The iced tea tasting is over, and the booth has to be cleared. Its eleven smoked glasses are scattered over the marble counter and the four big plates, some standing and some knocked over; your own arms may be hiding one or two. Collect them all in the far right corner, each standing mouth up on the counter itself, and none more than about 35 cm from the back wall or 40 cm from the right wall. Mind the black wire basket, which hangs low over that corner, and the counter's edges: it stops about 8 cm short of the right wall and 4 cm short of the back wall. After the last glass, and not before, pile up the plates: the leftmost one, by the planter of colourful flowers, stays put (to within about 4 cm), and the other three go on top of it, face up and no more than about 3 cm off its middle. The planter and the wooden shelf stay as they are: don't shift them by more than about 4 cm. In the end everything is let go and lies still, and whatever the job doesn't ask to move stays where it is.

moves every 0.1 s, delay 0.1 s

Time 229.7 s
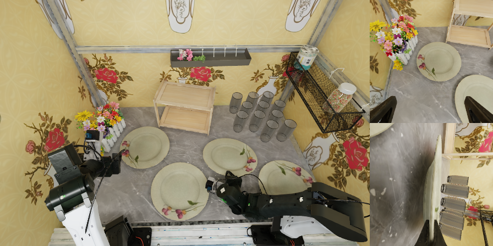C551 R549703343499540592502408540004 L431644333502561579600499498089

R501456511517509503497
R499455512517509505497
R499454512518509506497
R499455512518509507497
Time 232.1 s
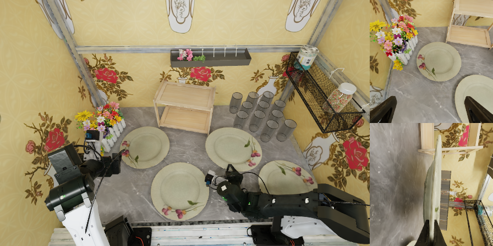C551 R549692346506526597506403525004 L431644333502561579600499498089

R474498482501486500497
R471497480501484500497
R466495481501482501497
R465493483500480501497
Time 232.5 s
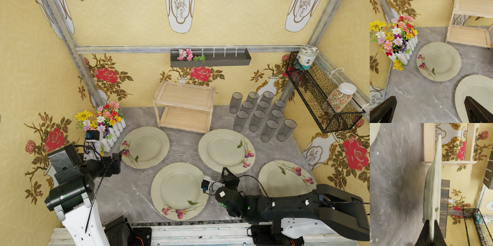C551 R541691340492525596503403526004 L431644333502561579600499498089

R472494488500484501497
R466492492500481501497
R459489496500479502497
R463488498500482503497
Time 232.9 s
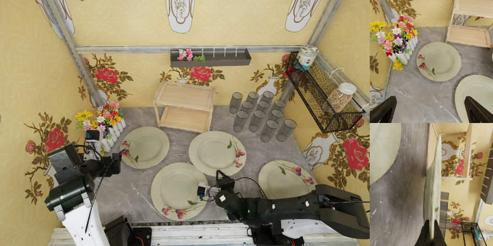C551 R533691338479527594497404527004 L431644333502561579600499498089

R455485501500479504497
R451482506500477505497
R454481507501478506497
R449478508502476507497
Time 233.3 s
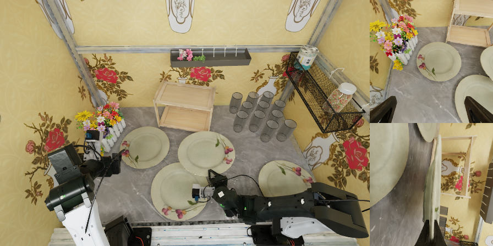C551 R524691340466530589490405529004 L431644333502561579600499498089

R445475509502473508497
R448474508503474509497
R445469509504472511497
R442466509505470512497
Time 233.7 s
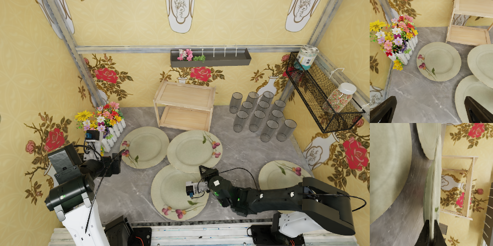C551 R514691344453535581482406530004 L431644333502561579600499498089

R449466507505473513497
R447463507505471514497
R445460507506469515497
R441460510506466515497
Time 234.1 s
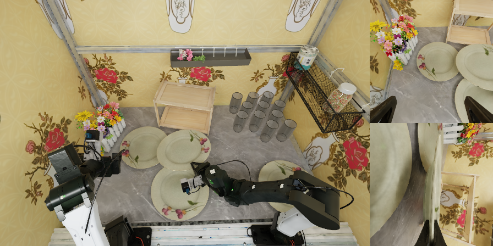C551 R504692350440539570477408531004 L431644333502561579600499498089

R441459509507464516497
R443460506507462516497
R445461503508461516497
R447462503509460516497
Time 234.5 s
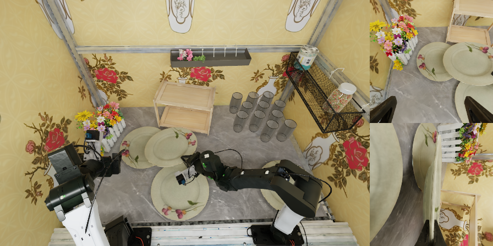C551 R492693358425539554473408530004 L431644333502561579600499498089

R449464502509460516497
R452469505510461516497
R456473508510462516497
R463475506510466515497
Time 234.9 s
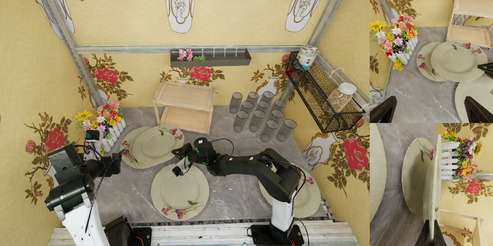C551 R481695367413536535472407525004 L431644333502561579600499498089

R472476503510472514497
R478477499510476513497
R478486496510479512497
R477494495509481512497
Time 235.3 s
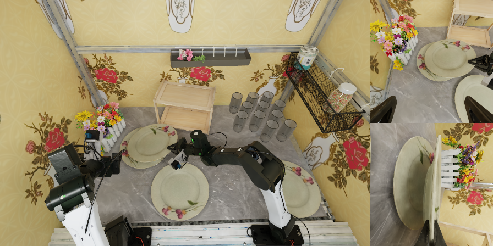C551 R476700374410534526471407522004 L431644333502561579600499498089

R478499494509483511497
R480494492509484512497
R481492492506485510497
R483494491504486507497
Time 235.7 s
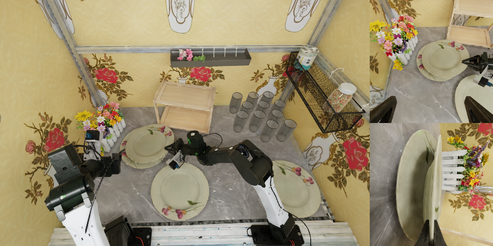C551 R472706377409532525472406517004 L431644333502561579600499498089

R484495490503486506497
R486497488501486504497
R488499487500487504497
R491499485500487503497
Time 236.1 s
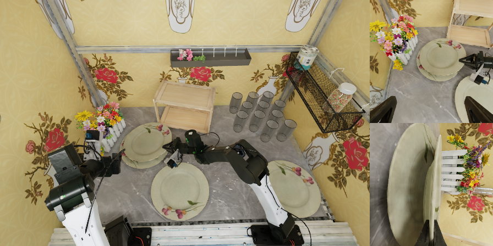C551 R469707380408531524472405515004 L431644333502561579600499498089

R492502484499487502497
R493504483498488501497
R493507483497488500497
R493510483496488499497
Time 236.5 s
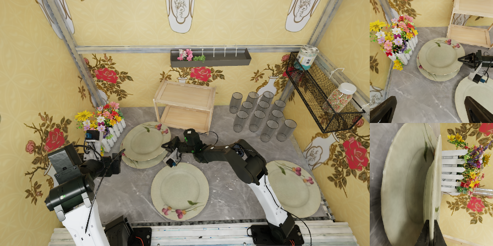C551 R468707381408531524471405514004 L431644333502561579600499498089

R495511483495488499497
R496512482495489499497
R497512481495489500497
R498513480495489500497
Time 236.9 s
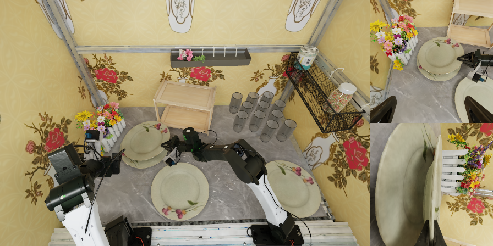C551 R467706381408532524470405513004 L431644333502561579600499498089

R498512481495489500497
R498512481495489500497
R498512481495489500497
R498512481495490500497
R499511481495491500497
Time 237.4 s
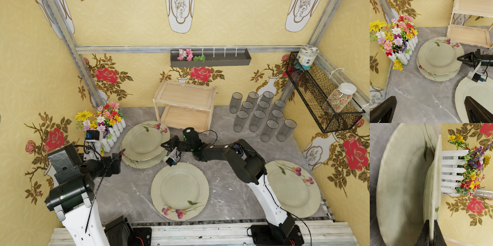C551 R468707382408532522470405512004 L431644333502561579600499498089

R498509482495491500497
R498508483495492499497
R499506485495493499497
R499505488496495499497
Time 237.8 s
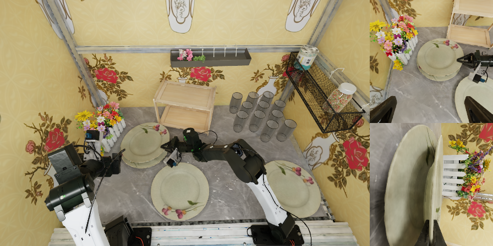C551 R467708379407531517470405512004 L431644333502561579600499498089

R500505491497497499497
R500505494497499499496
R501505496
R501505497
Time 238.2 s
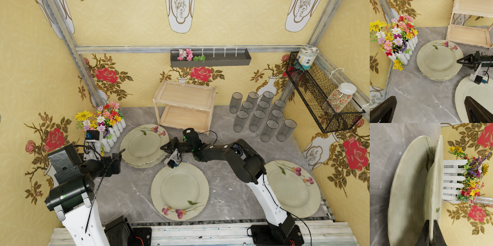C551 R467708378406531514470405512004 L431644333502561579600499498089

R501505497
R501504498
R501504498
R501504499
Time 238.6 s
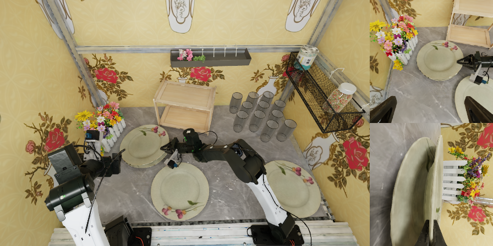C551 R467708378406531514471405512004 L431644333502561579600499498089

R501503499
R501503499
R501503499
R501503499
R501503499
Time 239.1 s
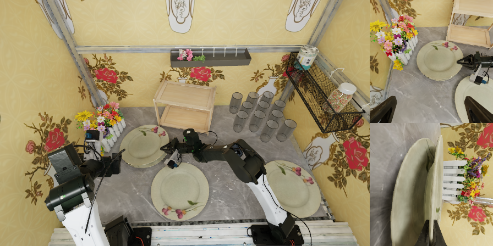C551 R467708377406531514471405513004 L431644333502561579600499498089

R501503500
hold
R501501501
R501501501
R501501501
R501501501
R501501501
R501501501
R501502501
R501502502
R501502501
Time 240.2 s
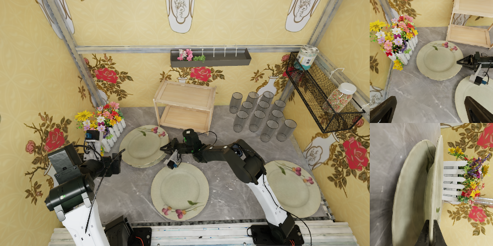C551 R467708377406531514471405513004 L431644333502561579600499498089

R500498502498500497529
R499494503497500494529
R496484506499500493520
R494479510501500492500
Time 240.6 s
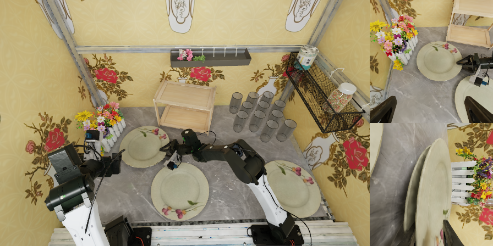C551 R467712375409541510462410522032 L431644333502561579600499498089

R494481510501500489500
R495483511502499488500
R496484511503499488500
R495485513504498490500
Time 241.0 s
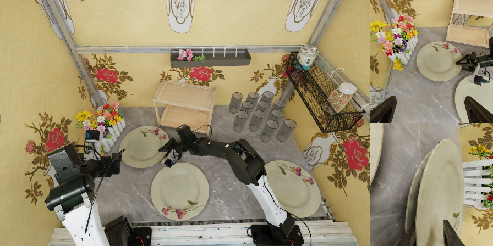C551 R468712373419558504446422532032 L431644333502561579600499498089

R494487517506498492500
R493490519507498494500
R493491519509498498500
R491489520511498503500
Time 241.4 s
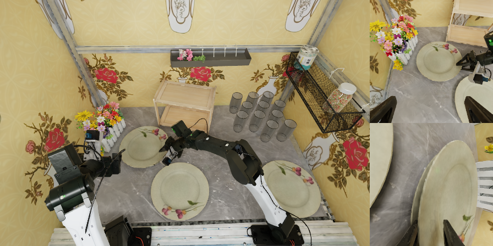C551 R469712372428570500435433537032 L431644333502561579600499498089

R489486521512498506500
R488486522513498507500
R487486522513498508500
R486486523514498508500
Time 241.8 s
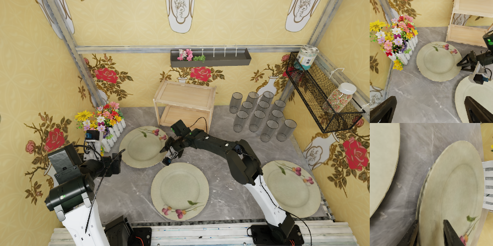C551 R469712372430571499433435536032 L431644333502561579600499498089

R487486522513498509500
R488486520511499508500
R489486517509499508500
R488486514508500508500
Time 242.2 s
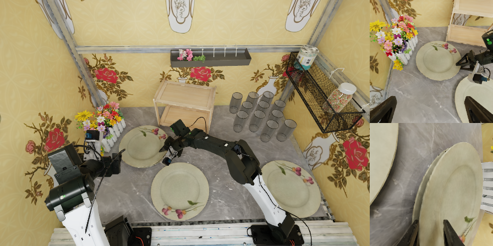C551 R468712374429571500433433532032 L431644333502561579600499498089

R489486512507500507500
R491486511506500507500
R493487509505500506500
R494488507504500505500
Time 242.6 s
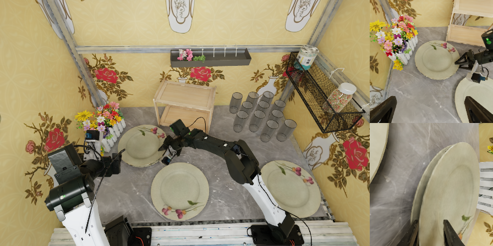C551 R467711375427568503435430529032 L431644333502561579600499498089

R496490504503500504500
R498493501
R499495500
R500497498
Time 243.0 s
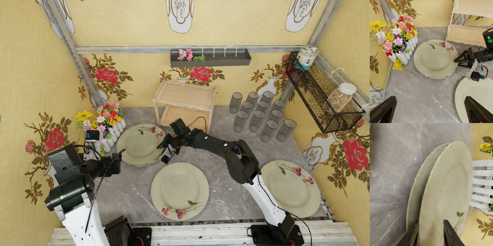C551 R465709377425566505438426527032 L431644333502561579600499498089

R501498497
R501498498
R501498498
R501498497
R501498498
R501498497
R501498498
R501498498
R501499498
R515497492
R528494486
